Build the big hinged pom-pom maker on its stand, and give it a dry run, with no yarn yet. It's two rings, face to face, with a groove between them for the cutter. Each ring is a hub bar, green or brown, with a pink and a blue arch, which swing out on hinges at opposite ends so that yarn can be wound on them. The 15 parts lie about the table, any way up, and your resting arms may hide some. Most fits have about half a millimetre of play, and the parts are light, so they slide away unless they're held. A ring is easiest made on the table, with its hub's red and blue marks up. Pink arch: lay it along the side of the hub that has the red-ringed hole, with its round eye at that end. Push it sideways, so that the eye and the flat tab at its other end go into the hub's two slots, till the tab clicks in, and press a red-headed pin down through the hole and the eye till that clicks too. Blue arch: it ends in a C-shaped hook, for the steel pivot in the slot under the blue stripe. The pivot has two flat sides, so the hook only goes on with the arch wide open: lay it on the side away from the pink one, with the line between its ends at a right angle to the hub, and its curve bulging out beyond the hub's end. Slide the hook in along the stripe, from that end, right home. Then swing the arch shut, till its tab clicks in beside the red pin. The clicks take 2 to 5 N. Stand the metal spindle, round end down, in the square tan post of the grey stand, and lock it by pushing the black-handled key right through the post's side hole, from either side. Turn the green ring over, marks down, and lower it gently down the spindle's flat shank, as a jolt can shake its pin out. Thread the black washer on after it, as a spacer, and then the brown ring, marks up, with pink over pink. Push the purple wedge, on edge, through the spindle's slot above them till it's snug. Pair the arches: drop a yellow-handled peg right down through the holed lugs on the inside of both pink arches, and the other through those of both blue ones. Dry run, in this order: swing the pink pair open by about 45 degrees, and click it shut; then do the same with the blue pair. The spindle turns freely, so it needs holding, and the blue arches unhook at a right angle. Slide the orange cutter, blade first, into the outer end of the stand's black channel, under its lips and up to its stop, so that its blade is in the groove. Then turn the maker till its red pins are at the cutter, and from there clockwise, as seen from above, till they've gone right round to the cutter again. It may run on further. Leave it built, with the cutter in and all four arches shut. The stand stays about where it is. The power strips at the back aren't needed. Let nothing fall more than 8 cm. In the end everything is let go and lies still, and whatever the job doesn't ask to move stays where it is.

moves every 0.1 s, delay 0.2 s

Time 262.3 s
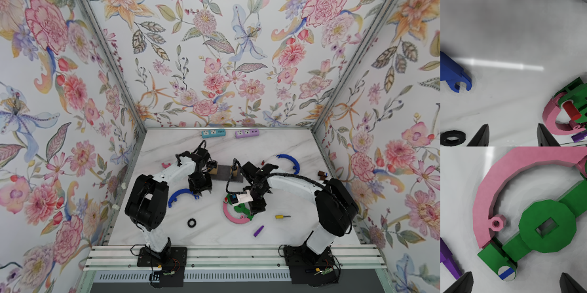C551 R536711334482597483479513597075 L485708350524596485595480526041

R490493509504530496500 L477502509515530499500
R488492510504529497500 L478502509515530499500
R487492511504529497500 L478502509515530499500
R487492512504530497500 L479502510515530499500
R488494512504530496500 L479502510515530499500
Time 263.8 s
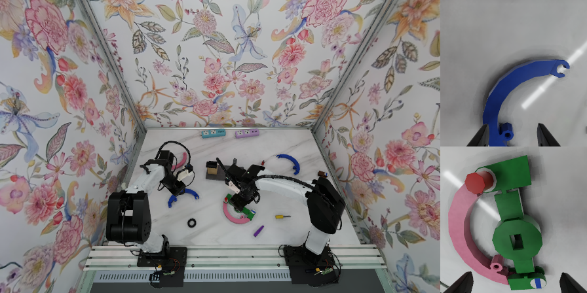C551 R527709337494600496575507566075 L453709355522597508569490428041

R497503506503515497500 L500504507509519496500
R496505505503513497500 L500505507508516496500
R495504506503511498500 L501505507507513496500
R495505506503508498500 L503508506506510496500
R495506507504505499500 L505510505504507496500
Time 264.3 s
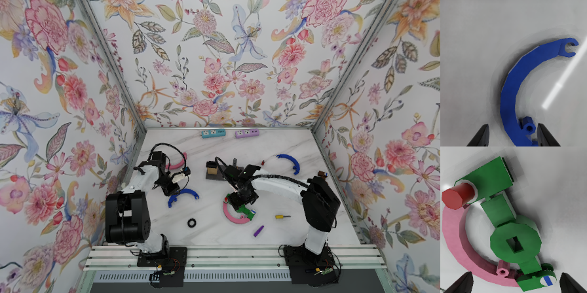C551 R527710337498600496587504549075 L449709356525596511552496415041

R495507507504504500500 L506511505503505496500
R495506507504503500500 L507510506503504496500
R496506507504502500500 L506509505502503496500
R498506506503501499500 L506508505501502496500
R498505505503501499500 L506506504500502496500
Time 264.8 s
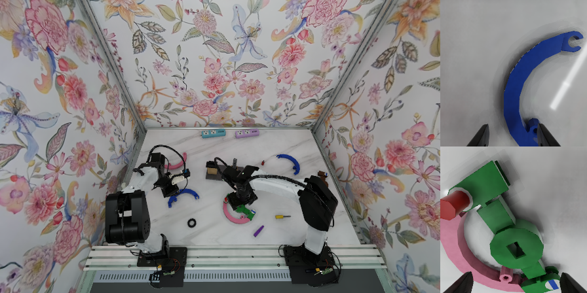C551 R526712337498600496590503544075 L448711357526596513547500412041

R498504505503500499500 L506506504500502495500
R498504505503500499500 L506506503500502495500
R498503505503500499500 L507505503500502496500
R498503505503500499500 L507505503500502496500
R498503505503500500500 L507505503500502496500
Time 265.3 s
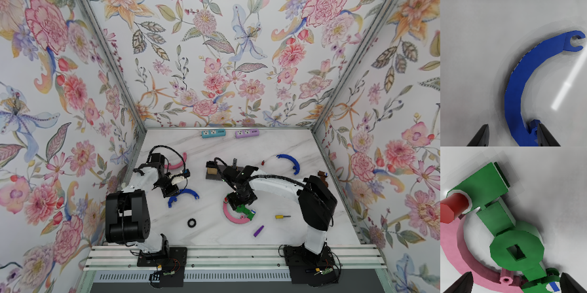C551 R526712338498600496590503543075 L448712357526596514546500411041

R498503505503500500500 L507505503500502496500
R498503505503500500500 L507505503500502496500
R499503505503500499500 L507505503500501496500
R499503505503500499500 L506505503500501496500
R499503504503500499500 L505503502
R499503504 L504502501
R499503504 L503502500
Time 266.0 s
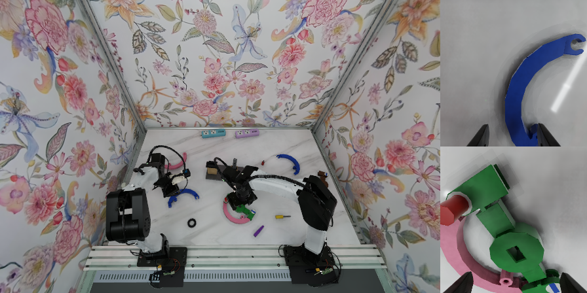C551 R526712338498600496590503543075 L449713358528595514546499411041

R499503503 L503502500
R499503503 L503502500
R499502502 L503502500
R499502502 L503502500
R500502501 L503502500
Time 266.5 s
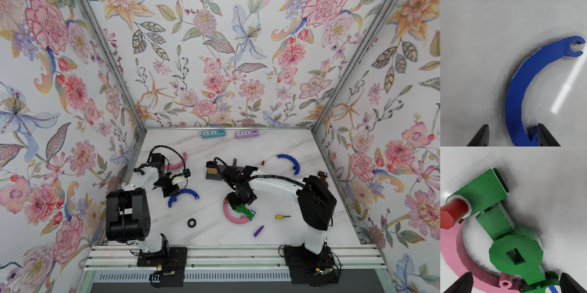C551 R526713339498600498590502544075 L449712358529595514546499411041

R499502501 L502503500
R499502501 L502502500
R500502501
R500502502
R500502502
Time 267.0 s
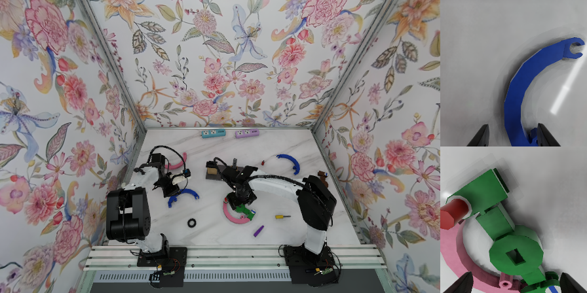C551 R526713339499600498590502544075 L450713358530595513545498411041

R500502501
R500502501
R500502502
R500508501501501499493 L500507501500500500493
R500513501501501499493 L501512501500500501493
R500514501 L501512501
R500514501 L501510502
R499512502 L500508504
R498512502 L501509503
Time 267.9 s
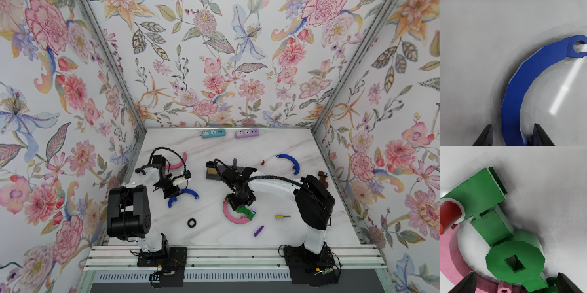C551 R526716338499600497590502543069 L450716358530595513545498411034

R499512502 L501510502
R499512502 L501510502
R499509502 L501507502
R499508502 L501506502
R499508502 L501505502
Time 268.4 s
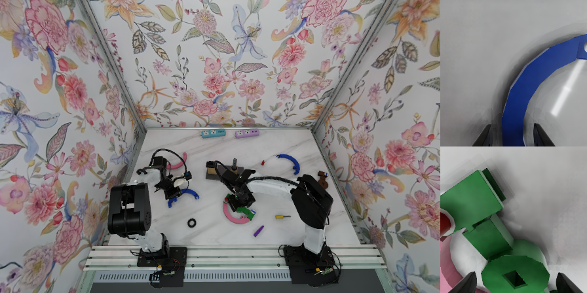C551 R526719338499600497590502543069 L450719358530594513545498411034

R500507501 L500504501
R500506501 L500503501
R500504501
R500503501
R501503500
